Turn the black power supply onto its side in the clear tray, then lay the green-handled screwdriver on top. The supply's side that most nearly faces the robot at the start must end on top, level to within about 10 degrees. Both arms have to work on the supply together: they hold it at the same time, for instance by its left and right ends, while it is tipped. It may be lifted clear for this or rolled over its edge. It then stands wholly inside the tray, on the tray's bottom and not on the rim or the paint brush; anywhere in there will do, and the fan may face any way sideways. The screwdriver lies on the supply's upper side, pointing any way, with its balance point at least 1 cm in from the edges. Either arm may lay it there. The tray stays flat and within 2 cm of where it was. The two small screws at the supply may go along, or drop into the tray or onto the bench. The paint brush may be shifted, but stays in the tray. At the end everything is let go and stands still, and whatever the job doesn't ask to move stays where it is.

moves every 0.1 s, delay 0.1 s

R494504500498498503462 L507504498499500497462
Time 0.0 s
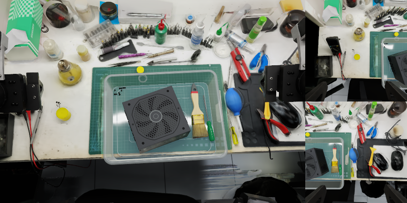C571 R573627310495588547600501507092 L433625305495588548600503505092

R489508499497496506462 L513509496498499493462
R477517498493493511481 L526517492495499487480
R468525496490490517500 L538522490494499481500
R457532494487486522500 L552527486493499474500
R448537492485483526500 L558529484493497469500
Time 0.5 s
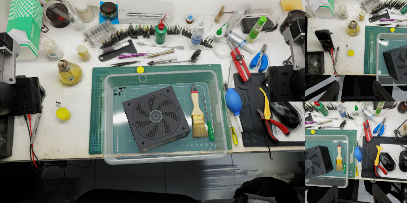C571 R568633310483590540598513512055 L441634302507592540599490507054

R441540490484480530500 L564533484492496465500
R439540490484479532500 L568534486492495463500
R439541491484478534500 L569536488492495461500
R439539492486478534500 L569535489492494460500
R442537494488480534500 L565533492493494461500
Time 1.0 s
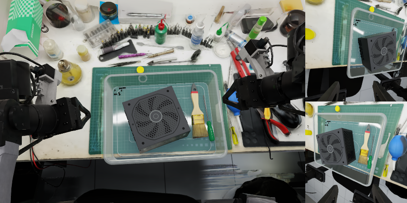C571 R549653307447584507583550523055 L463655295542587527587453517054

R446534496489481534500 L563529495494495462500
R453529497491483532500 L556524499495495464500
R458525497492485529500 L550519501497496467500
R466517496495488525500 L540509503499497472500
R472510496497491521500 L533502504501498476500
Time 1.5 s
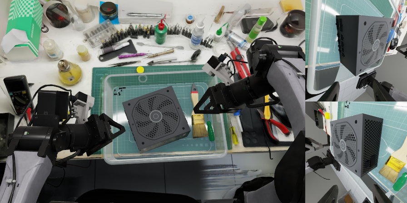C571 R534670306425563481558577526055 L481674290568570521563429530054

R481501496498495515500 L523492506503499483500
R486496496499497511500 L516488505504500488500
R490493495499499508500 L511486504504501491500
R491493495498499507500 L509489500503502493500
R492494494497499506500 L508491497501503494500
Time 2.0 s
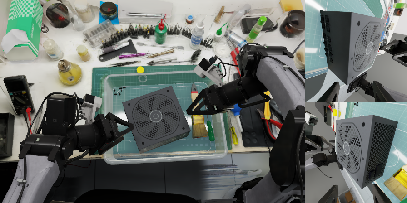C571 R532672307421557478550581529055 L485673293575562525554422530054

R492494494497499506500 L507493495501503495500
R493495494496500505500 L506494496500502496500
R496496494496500503500 L504496497500502497500
R498497494495500502500 L502498498
R499498495496500501500
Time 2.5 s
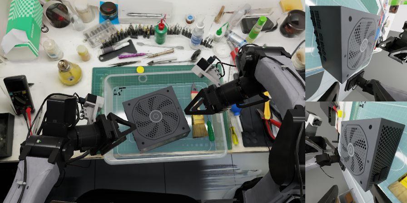C571 R530671306418553478546584530055 L487672292578558524551419528054

R500499496497500500500
R500499498
hold
hold
hold
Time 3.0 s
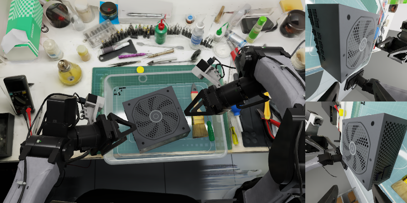C571 R529671305418552476546585527055 L487671292578557524551419528054

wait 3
R500509500 L500510501500499500500
R499518500 L501519501501499499500
R497529500 L504529502
R495537504 L507532506
R493534506504500499500 L510524510
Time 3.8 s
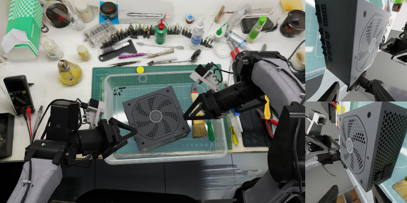C571 R529676302418551473545586524055 L488680290579558522551419530054

R491528508506501500500 L511516513503498499500
R489516508506501500500 L512505516504498499500
R488509508506502500500 L512501516504497500500
R485496506502503505500 L513486516508500496500
R482485502499503510500 L513472517513502492500
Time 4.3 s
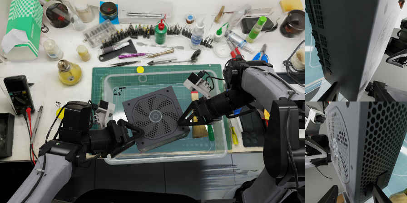C571 R526683301419552473547585523055 L493684292580556521549418528054

R481480496498508510500 L510469517515509493500
R480476491496513510500 L509466518518515493500
R479476490495517511500 L507467519519521493500
R478476491492519511500 L506469520519524492500
R473467497492514517500 L513460515518522486500
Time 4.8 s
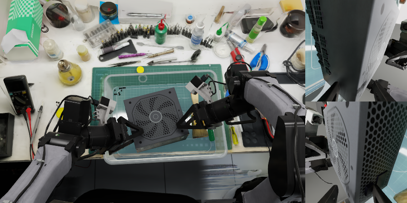C571 R525682298417553483551584516055 L491684294581558514554419521054

R469458501493508522500 L521450509516519480500
R469447502493504526500 L523439503512516474500
R469436501493503529500 L524428500507515469500
R470429499490504531500 L523422498502513464500
R471425497487505531500 L522419495498513460500
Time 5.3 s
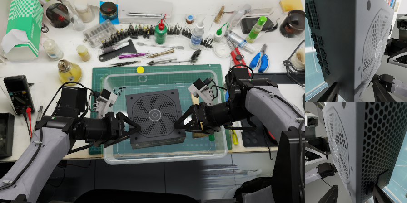C571 R524679298415551485551586504055 L489680296581557510556418513054

R472425494486506531500 L522419492495512459500
R473423492485507532500 L522418490493512459500
R473422493486508531500 L523418492493510461500
R474421496486509531500 L524418495492508462500
R474423503488509530500 L525420501493506463500
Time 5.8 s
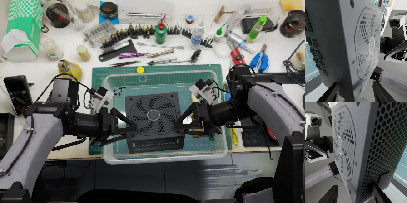C571 R523673294413547482549586489055 L488674294586551500550416519054

R474424508490508530500 L525421505493504464500
R474428509493507530500 L526427505495502464500
R475433507496507530500 L526432503496501465500
R475438505497506530500 L526437500496501465500
R475439505498506530500 L526438500496501466500
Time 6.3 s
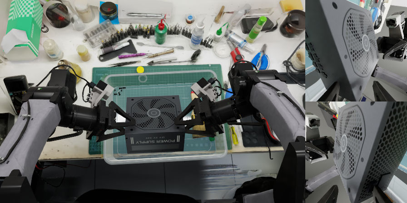C571 R523669295413546481549585481055 L488669295587549496549415519054

R475439506499506530500 L526438500496500466500
R475440506499506530500 L526438501496499466500
R475440507500506530500 L526439501496499466500
R475440507500506530500 L526439501496499466500
R474433513499506530500 L527432507495499466500
R473426519498506530500 L527425514494499466500
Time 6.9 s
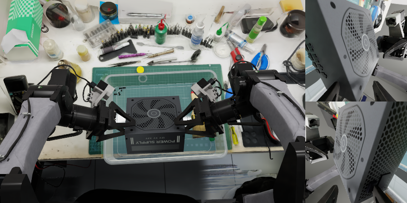C571 R523668295413546481549585480055 L488669295587549495549415519054

R472424529500505530500 L527423524495499466500
R471427537500504530500 L528427530496499467500
R471438541500503528500 L527439533496499470500
R472446543501503526500 L526448534495500473500
R472457543502502524500 L525458535494500476500
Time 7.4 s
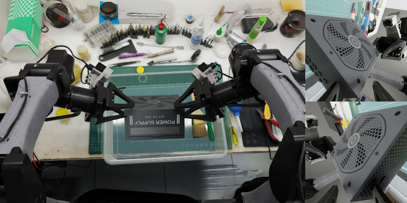C571 R522663307413546481549584478055 L487663309588547497547414519054

R473466543502502521500 L524468535494501479500
R473471540502502520500 L524473531494501480500
R474474537502501519500 L523477527493501481500
R474476532501501518500 L523479521493501482500
R474477529501501517500 L523480518492501483500
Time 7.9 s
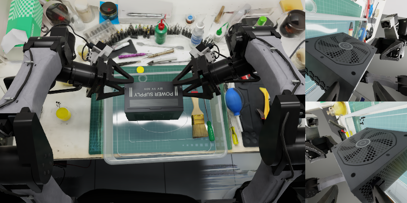C571 R522665323412545482548585478055 L486665325589546498546413518054

R476478523502500516500 L522481512492501484500
R478482523504500514500 L520484511494501486500
R483490519505500511500 L515492507494500490500
R488498516506500507500 L510500503495500494500
R488498513507500507500 L510500501495500494500
